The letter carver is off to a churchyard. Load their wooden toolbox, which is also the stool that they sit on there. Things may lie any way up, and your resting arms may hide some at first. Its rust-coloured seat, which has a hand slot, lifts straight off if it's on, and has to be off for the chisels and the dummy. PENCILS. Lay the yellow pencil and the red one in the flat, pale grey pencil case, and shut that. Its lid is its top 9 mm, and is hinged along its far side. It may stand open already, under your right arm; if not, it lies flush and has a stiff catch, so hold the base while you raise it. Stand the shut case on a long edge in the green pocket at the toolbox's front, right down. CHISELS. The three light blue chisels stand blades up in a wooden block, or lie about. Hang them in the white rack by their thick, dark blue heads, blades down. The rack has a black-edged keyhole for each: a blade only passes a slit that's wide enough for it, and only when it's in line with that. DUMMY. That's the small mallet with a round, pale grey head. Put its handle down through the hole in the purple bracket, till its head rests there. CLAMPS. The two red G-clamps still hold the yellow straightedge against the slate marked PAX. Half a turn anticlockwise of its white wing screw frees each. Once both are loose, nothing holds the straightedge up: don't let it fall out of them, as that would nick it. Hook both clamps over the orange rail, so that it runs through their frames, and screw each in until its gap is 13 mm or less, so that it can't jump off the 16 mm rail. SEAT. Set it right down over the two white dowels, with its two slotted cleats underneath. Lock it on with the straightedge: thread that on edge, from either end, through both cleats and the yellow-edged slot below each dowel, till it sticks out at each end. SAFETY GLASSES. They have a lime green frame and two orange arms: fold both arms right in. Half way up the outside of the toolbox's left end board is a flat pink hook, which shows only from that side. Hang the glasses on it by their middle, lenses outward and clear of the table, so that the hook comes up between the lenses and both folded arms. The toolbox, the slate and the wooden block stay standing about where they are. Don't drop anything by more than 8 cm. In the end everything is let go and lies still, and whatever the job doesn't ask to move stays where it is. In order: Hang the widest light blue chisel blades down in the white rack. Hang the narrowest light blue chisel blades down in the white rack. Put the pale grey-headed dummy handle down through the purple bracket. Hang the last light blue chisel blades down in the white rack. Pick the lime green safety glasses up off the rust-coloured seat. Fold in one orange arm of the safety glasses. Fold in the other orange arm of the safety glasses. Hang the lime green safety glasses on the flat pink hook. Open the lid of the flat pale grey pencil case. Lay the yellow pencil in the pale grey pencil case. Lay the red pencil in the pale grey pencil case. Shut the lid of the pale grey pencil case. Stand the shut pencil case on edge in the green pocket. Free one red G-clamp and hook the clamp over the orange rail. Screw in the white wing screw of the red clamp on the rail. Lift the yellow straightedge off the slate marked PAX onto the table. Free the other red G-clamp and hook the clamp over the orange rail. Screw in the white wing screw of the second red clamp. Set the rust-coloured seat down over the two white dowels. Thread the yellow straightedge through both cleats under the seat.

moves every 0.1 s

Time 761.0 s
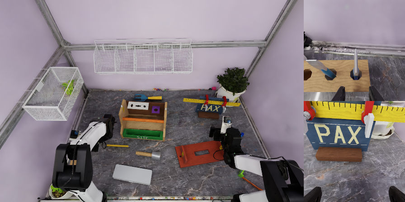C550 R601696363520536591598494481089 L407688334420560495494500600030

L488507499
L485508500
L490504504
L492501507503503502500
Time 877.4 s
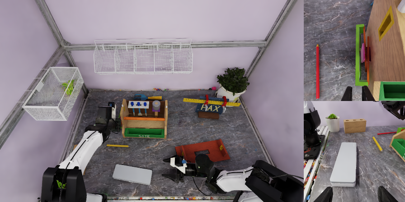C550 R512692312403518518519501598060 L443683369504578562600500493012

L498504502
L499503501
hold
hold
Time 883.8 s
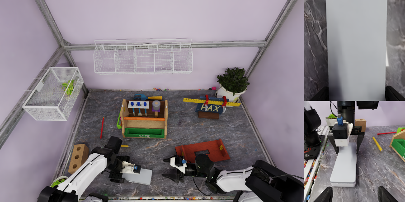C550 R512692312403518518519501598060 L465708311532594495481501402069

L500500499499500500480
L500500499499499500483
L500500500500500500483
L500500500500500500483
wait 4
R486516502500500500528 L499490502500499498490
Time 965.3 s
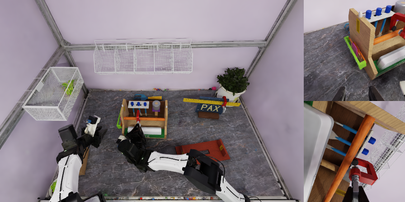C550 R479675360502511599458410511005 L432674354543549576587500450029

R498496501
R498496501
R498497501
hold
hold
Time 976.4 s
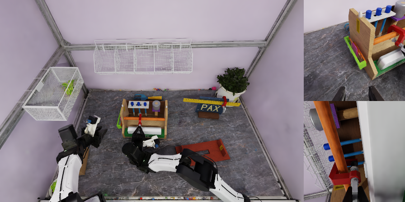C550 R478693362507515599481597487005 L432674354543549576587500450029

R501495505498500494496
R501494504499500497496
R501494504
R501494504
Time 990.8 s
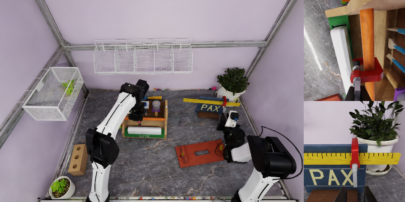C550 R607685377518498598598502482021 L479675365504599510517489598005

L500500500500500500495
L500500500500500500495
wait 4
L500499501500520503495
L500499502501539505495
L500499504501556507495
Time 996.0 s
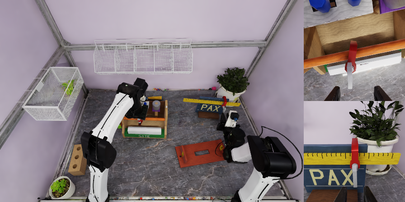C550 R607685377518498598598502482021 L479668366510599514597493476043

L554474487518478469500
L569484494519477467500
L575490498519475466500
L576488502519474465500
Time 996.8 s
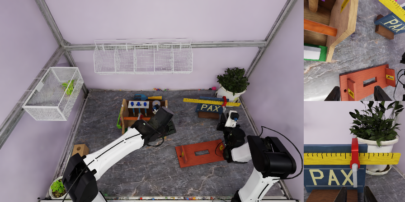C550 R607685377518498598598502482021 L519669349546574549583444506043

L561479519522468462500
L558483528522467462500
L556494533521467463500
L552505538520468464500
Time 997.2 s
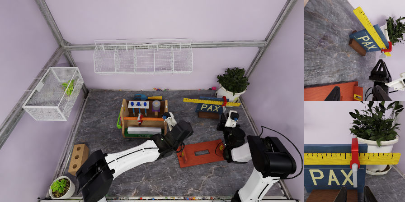C550 R607685377518498598598502482021 L540671351549548572559420514043

L547507540520469464500
L544502545521469463500
L544494549523469461500
L534489556522472462500
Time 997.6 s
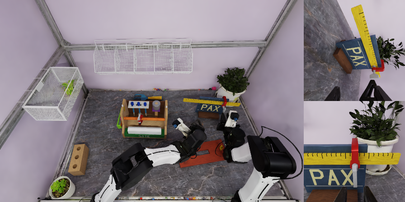C550 R607685377518498598598502482021 L558682363538524589531406512043

L521492560520475466500
L503494562515481474500
L490495564511485481500
L481498565507489488500
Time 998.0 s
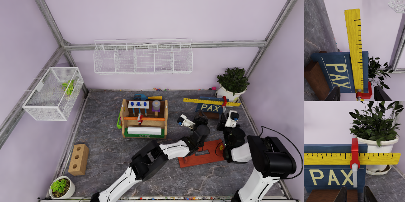C550 R607685377518498598598502482021 L564683382525504597506400503043

L481502564505493492500
L488507547503497495500
L496514530
L503517513
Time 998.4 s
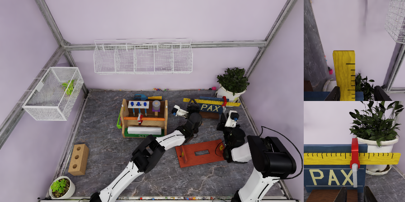C550 R607685377518498598598502482021 L558682399517499599499400499043

L508514502
L509512499
L507511498
L507511499
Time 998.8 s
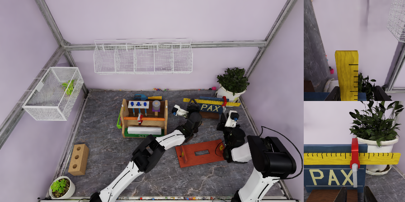C550 R607685377518498598598502482021 L558682399518499598499400499043

L506511499
L506509498
L504506498
L503500499
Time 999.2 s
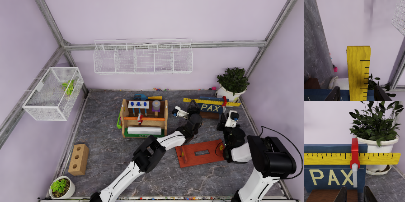C550 R607685377518498598598502482021 L560686398520501598501400501043

L501497500
L499496501
L499497501
L499499501
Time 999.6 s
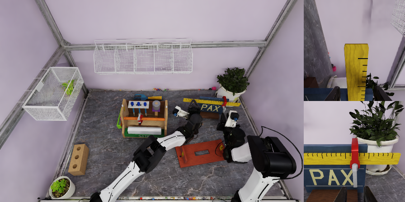C550 R607685377518498598598502482021 L560685398520500598500400500043

hold
hold
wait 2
R501500505500500500496 L500501506500499501495
R501499510 L502501511500499501495
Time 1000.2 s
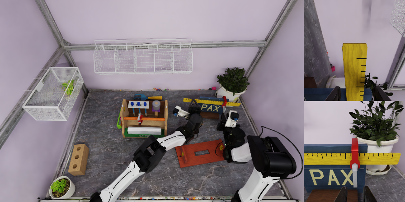C550 R607685377518498598598502482020 L561684399520498598498400499040

R501499510 L501502510
R502500513 L501506510
R502505512 L500509511498500503500
R502508513 L500508513498500503500
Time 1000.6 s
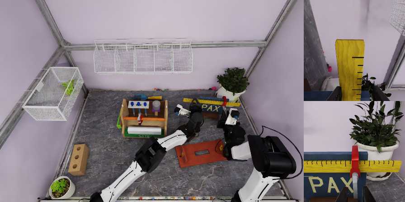C550 R608682380518495598598502482018 L563683401520496598497400497038

R502510510497500500500 L499509510498500503500
R502511510497500500500 L497509508497501503500
R502510511497500500500 L497509507497501503500
R503508514497500500500 L496509506497501503500
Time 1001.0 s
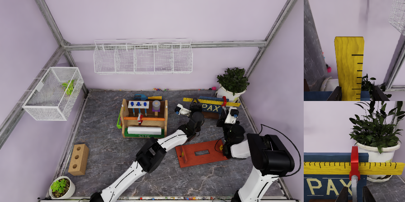C550 R608683382518495598598502482018 L563683402519496598497400497038

R503508512497500500500 L496509506497501503500
R502509509497500500500 L496509506497501503500
R502511505496500500500 L496509506497501503500
R502512505496500500500 L496509506497501503500
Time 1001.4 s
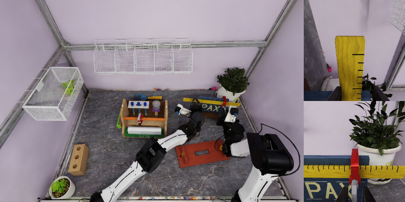C550 R608682383518495598598502482018 L564684402520497598497400497038

R502510504496500500500 L496508506497501503500
R502509504497500500500 L496508506498500502500
R502508504 L495507506
R501506503 L495506506
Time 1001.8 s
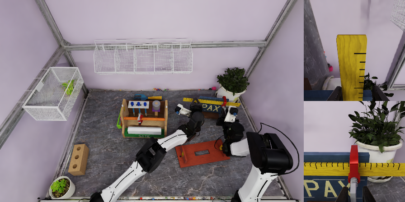C550 R609685384518497598598502482018 L564684402520497598498400498038

R500503501 L495506506
L495506506
L495506506
L495506505
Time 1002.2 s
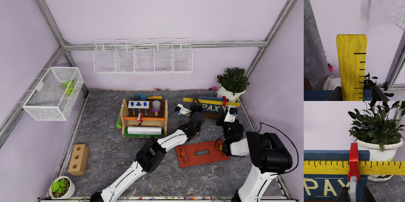C550 R609685384518498598598502482018 L564684402520498598499400498038

L492507501499500501521
L490507498499501501521
L490508497498501502512
L494486496
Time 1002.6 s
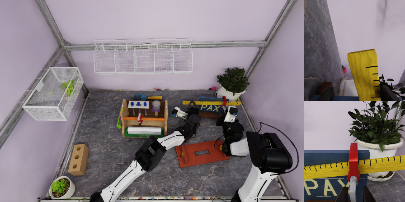C550 R609685384518498598598502482018 L560696403522505598506400504059

L499465495504500494500
L501459498505500493500
L501461501505499494500
L501462501505499494500
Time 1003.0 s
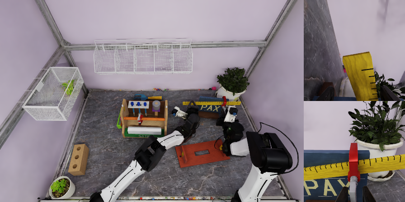C550 R609685384518498598598502482018 L560695404522504597505400503059

L502462503505499494500
L503470503504499495500
L503476502503499496500
L503484499502499497500
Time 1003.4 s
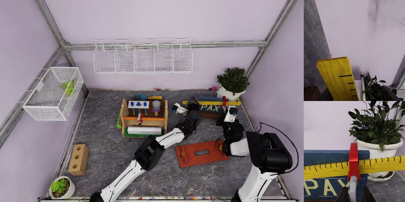C550 R609685384518498598598501482018 L561689406522502597503400501059

L502489498502499497500
L502489497502499497500
L502490497502499496500
L502490497502499496500
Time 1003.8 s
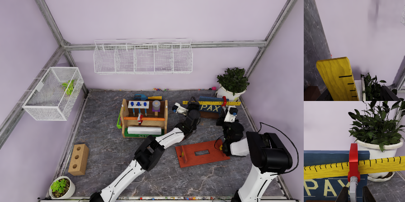C550 R609685384518498598598502482018 L561689406522502597503400501059

L501490497502499497500
L501490497502499497500
L501490498502499497500
L501490498502499497500
L500491499502499498500
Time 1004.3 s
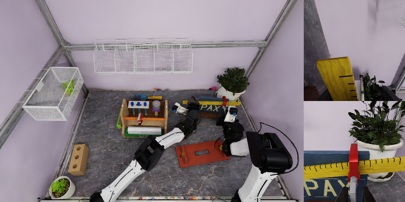C550 R609685384518498598598502482018 L561688406522501598501400501059

L500493499
L500494499
L500495499
L500496499
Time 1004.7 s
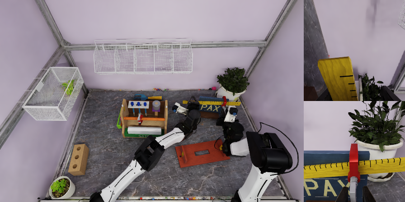C550 R609685384518498598598502482018 L561687406521501598500400500059

L500496499
L501497500
L501498500
L501498500
L501498500
L501498500
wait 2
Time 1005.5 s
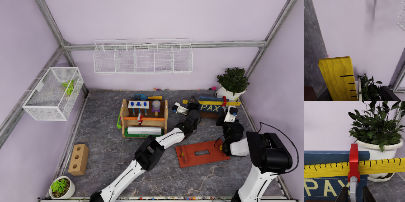C550 R609685384518498598598502482018 L561686406521500598500400500059

R498500500 L501498498500500500460
R496500499 L502498497500501500460
R497500499 L502498496500501500472
R498500499 L502498496500501500487
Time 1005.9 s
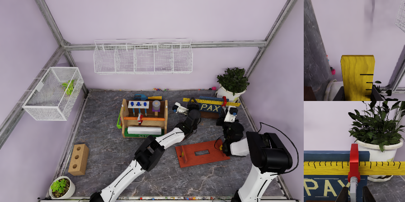C550 R609685384518498598598502482018 L561686406521499598500400499027

R498500499 L502498496500500500487
R498500499 L502498496500500500487
L502498496
L502498496
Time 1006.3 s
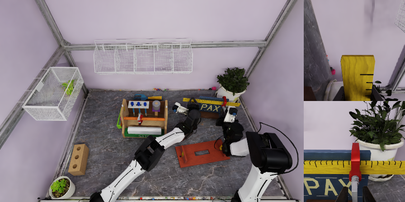C550 R608685384517498598598501483018 L561686406521499598500400499027

L502498496
L503498496
L502498496
L502498497
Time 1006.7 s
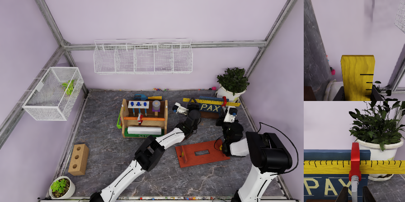C550 R608685384518498598598501482018 L561686405521499598499400499027

L501498498
L502498499
L502498499
L501499499
L501499499
hold
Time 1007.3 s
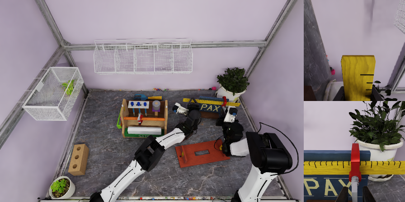C550 R608685384518498598598501482018 L561686405520499598500400499027

hold
hold
hold
R500500500500499500482
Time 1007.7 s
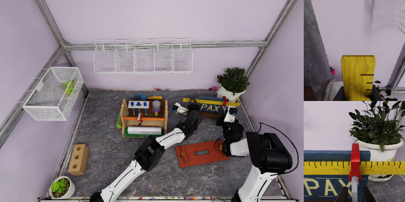C550 R608685384518498598598501482012 L561686405520499598500400499027

R500500500500499500482
R500500500500499500495
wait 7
R498500500
R498500500
hold
hold
hold
R499500500498500480496
R499500500495500460496
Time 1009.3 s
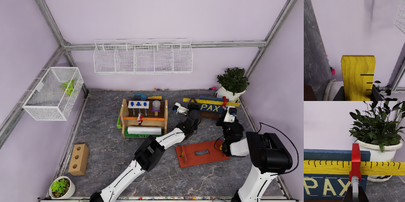C550 R608685384518497598598494482005 L561686405521499598500400499027

R499500500493501444496
R500500500492501435496
R500500500492501431496
R500500500491501428496
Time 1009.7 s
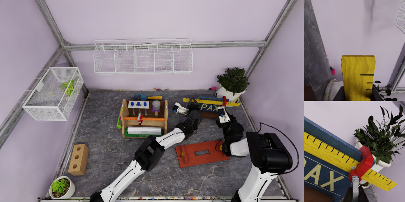C550 R609682384515496599578439485005 L561686405521499598500400499027

R500500500491501427496
R500500500491501427496
R499500500491501427496
R499500501491501427496
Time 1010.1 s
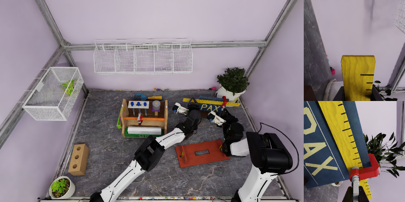C550 R607680384513497599521402494005 L561686405521499598500400499027

R499501501491501427496
R499501501491502427496
R499501500493501447496
R499501501495501466496
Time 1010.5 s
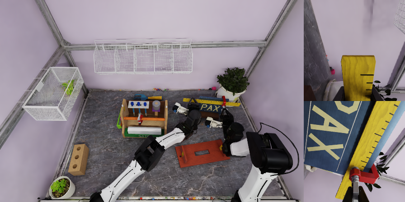C550 R605679384511499599462408503005 L561685405521499598499400499027

R499502501497501483496
R499502501498501491496
R499502501498501495496
R499502501499501497496
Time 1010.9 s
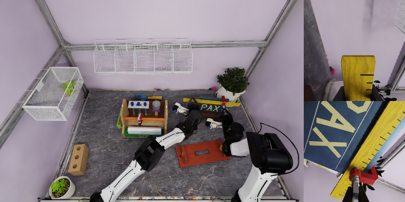C550 R604679384511499599452412504005 L561685405521499598499400499027

R499502501
R500502501
R500502501
R500502501
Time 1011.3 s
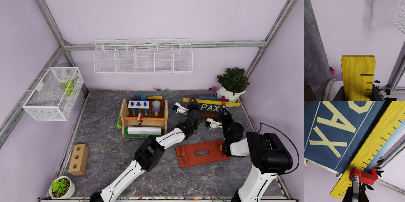C550 R604679384511499599451413505005 L561685405521499598499400499027

R500502501
R500502501
R500502501
R500502501
R500502501
R500502501
hold
R500502501
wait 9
R500497500
R500493499501500501496
R500487499503500501496
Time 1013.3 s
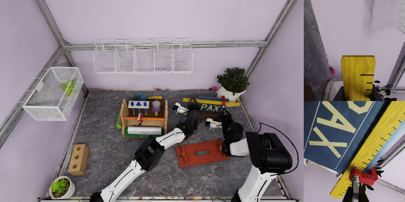C550 R604679385511499599451413505005 L561685405521499598499400499027

R500482499505500501496
R500473499507500500496
R500465499510500500496
R501456498512500499496
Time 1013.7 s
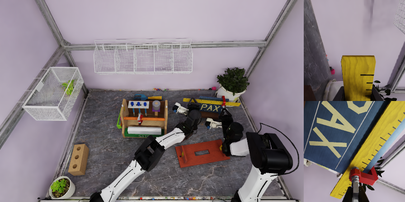C550 R604679385512500599452413505005 L561685405521499598499400499027

R501447498515500499496
R501448498516500499496
R501450498516500499496
R501454499515500499496 L500503500
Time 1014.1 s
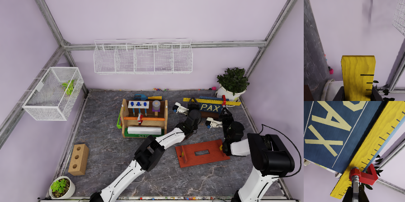C550 R604677385511499599452412505005 L561684405521498598498400499027

R501454499515500499496 L501504500
R501454498515500499496 L500503500
R501454498515500499496 L500503500
R501456498515500499496 L500503500
R502465499512500499496 L500504500
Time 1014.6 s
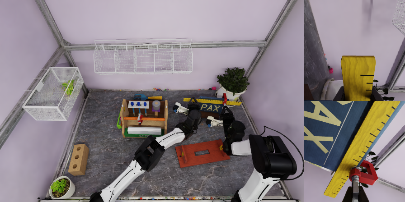C550 R604673384511496599452412502005 L561684405522498598498400499027

R501470499511501499496 L499504501
R501470499511501499496 L499504501
R501471499511500499496 L499504501
R501472499511500499496 L499503501
R501473499511500499496 L499504501
R501474499511500499496 L499503501
